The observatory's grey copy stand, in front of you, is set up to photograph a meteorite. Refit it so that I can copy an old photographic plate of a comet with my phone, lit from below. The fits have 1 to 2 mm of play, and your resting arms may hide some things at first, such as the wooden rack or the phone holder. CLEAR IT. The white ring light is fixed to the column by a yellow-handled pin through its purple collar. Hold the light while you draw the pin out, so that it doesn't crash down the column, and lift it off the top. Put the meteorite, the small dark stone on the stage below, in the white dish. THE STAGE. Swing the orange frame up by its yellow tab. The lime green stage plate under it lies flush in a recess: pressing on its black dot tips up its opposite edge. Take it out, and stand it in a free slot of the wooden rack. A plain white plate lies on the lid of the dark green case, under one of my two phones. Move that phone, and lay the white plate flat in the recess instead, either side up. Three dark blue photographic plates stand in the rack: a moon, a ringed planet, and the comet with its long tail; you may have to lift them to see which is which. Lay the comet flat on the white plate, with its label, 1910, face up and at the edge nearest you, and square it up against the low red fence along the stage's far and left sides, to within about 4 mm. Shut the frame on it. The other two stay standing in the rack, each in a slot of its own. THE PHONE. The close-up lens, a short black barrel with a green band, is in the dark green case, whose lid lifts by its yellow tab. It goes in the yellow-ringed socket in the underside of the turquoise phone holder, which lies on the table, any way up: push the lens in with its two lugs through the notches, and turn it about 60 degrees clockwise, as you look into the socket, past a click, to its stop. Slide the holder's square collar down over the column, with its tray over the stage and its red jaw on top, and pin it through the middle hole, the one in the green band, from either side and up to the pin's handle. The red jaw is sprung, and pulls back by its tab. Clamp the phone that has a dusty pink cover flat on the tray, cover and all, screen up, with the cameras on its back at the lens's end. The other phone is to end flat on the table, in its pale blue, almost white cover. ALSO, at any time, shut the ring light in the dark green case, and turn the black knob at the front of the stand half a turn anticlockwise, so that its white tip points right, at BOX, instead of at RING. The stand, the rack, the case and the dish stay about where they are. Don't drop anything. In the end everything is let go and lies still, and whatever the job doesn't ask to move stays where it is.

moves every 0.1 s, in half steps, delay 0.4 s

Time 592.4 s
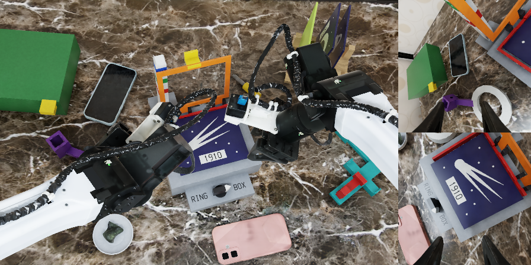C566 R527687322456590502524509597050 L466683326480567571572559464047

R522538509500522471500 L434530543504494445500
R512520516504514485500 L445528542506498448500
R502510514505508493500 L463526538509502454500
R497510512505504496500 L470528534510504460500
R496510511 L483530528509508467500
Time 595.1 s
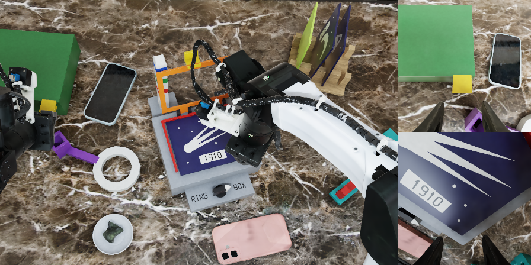C566 R526697323498600502548499588050 L425694340505571570600500493047

R504512494
R499512494
R496512495
R490508498
R484504503
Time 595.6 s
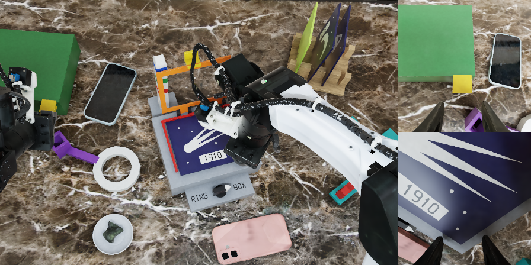C566 R526700323498600502548499588050 L425694340505571570600500493047

R481500507500498500500
R487500504
R489500505
R489502505
R489500505
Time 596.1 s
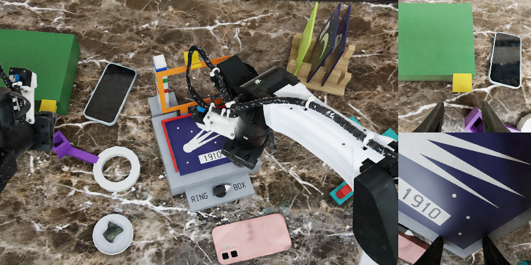C566 R525701323500600501547499588050 L425694340505571570600500493047

R489500505
R489502505
R492502506
R492500506
R492500506
R492500506
R492500506
R492500506
R497498504
R504494500
R512476497
R519460493
R518428496504504505500
R517394498505508506500
R500360518515522513500
R492350524517536516500
R483362530518548520494
R479378535518556520494
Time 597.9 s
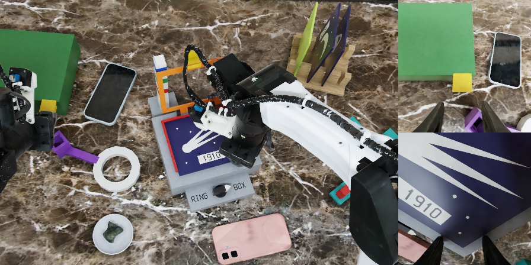C566 R524698324499600502547499588050 L425694340505571570600500493047

R471394541519562522500
R465408548520566524500
R468438553518566520500
R474460557518566518500
R482476555517560516500
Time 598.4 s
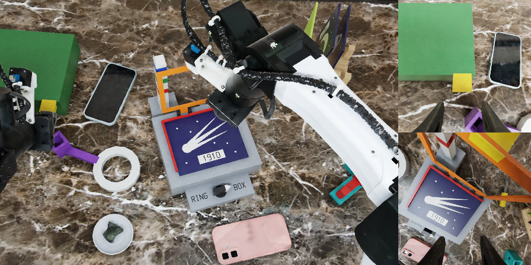C566 R513671337483595524566493575045 L425694340505571570600500493047

R486480553519556515500
R496486546517548512500
R498490543516540510500
R509494529511530504500
R519496517506520499500
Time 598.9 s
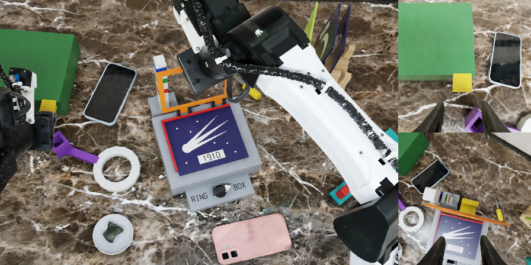C566 R501658348477587544588498548044 L425694340505571570600500493047

R524494508505514496500
R527494505504510494500
R528496502503508492500
R527498500500508491500
R524500499501506493500
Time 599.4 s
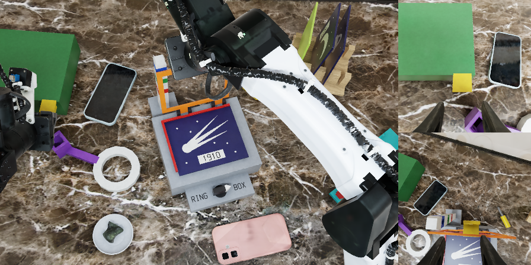C566 R497658354478582554594503533044 L425694340505571570600500493047

R521500497499504494500
R516498497
R513500496
R509498496
R505496497
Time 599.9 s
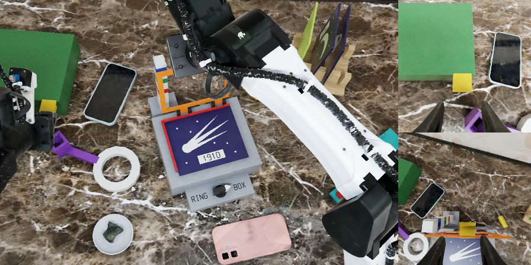C566 R498657355481581556595501530044 L425694340505571570600500493047

R504494498
R504494498
R501494497
R499494498
R499494498
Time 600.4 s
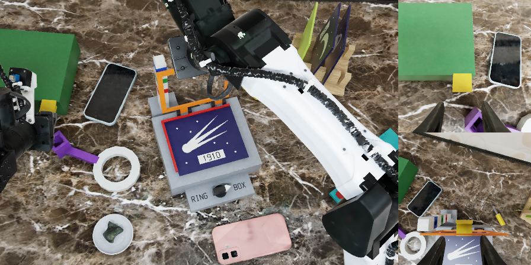C566 R499658354483582555596499530044 L425694340505571570600500493047

R500494500
R500496500
hold
hold
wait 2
R496514511
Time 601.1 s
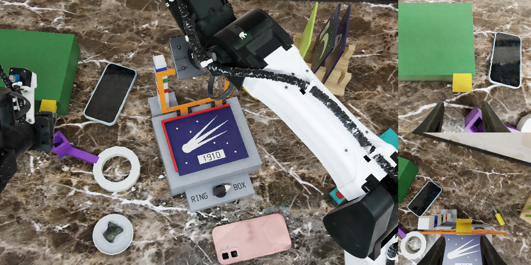C566 R500657354483582555596500529044 L425694340505571570600500493047

R493528521
R489542532
R486552540
R482556537
R481562534
R483558524496498495500
R485550516494498496500
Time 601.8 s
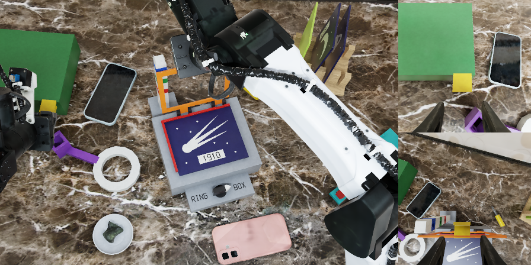C566 R500658356483581556596500529044 L425694340505571570600500493047

R488542512494500496500
R490538511
R490538511
R490536511
R491528509497500499495
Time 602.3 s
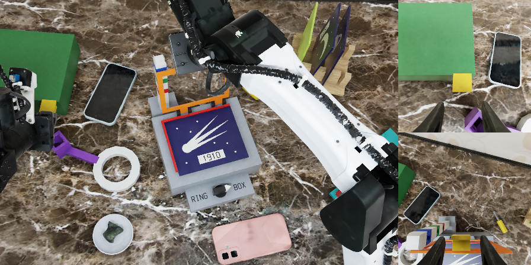C566 R499661359482580557596501529044 L425694340505571570600500493047

R495510507500500500495
R495494504504500503495
R499492503503500501495
R498494501501500502495
R500496500501500502495
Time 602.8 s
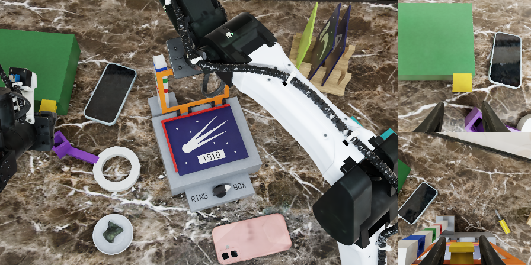C566 R498667360484582554596499529041 L425694340505571570600500493047

R500496500500500500495
R502496499500500500495
R502496499500500500495
R501500497500500500495
R502500499500500500495
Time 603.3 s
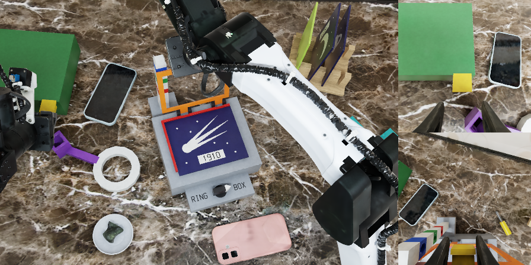C566 R498667360484582555596500529033 L425694340505571570600500493047

R501500497500500500495
R501500497500500500495
R501500497500500500495
R501500497500500500509
hold
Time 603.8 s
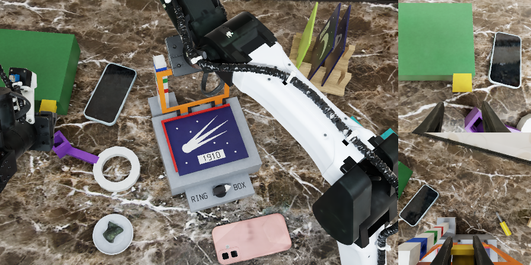C566 R498666361483581556596500529026 L425694340505571570600500493047

hold
hold
hold
R508496480503500501500
R513492463507500501500
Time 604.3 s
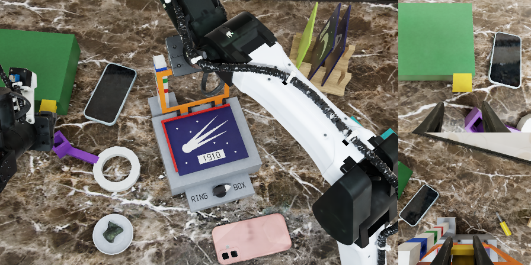C566 R498666361483581556596500529026 L425694340505571570600500493047

R521490439510500502500
R530492423511502499500
R532498418513502500500
R532504418516504501500
R530514423517506503500
R527518427520508504500
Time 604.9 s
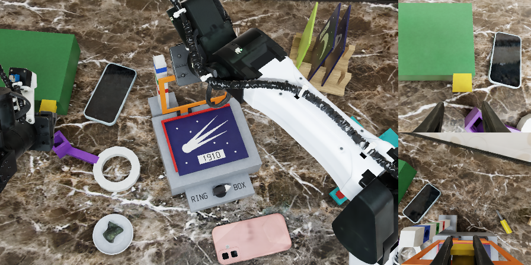C566 R499665355480578559595502530026 L425694340505571570600500493047

R526526434520508504500
R525532437520508506500
R521538443520508506500
R521542448521508507500
R519546456524510508500
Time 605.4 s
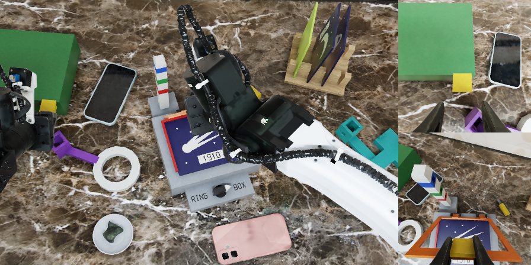C566 R505668336478572565595500532026 L425694340505571570600500493047

R517548461524510508500
R513550472525510510500
R511550477526510512500
R509544487523508511500
R507540492522508509500
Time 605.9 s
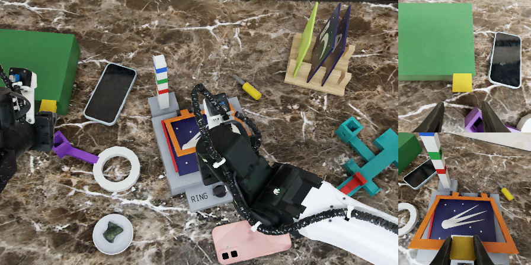C566 R509681322476565572594499533027 L425694340505571570600500493047

R506538495517508503500
R505542497513508500500
R504528500508506498500
R504514503506506499500
R504504503504504498500
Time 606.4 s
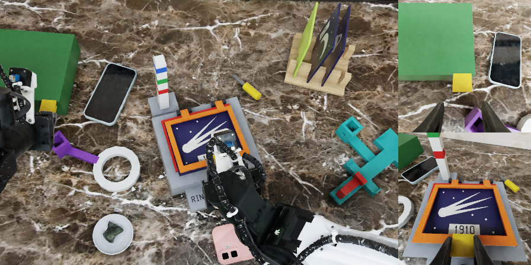C566 R511692316473554580595501531026 L425694340505571570600500493047

R504504505503504496500
R504504503503504496518
R504504503503504496518
R504504503503504496511
hold
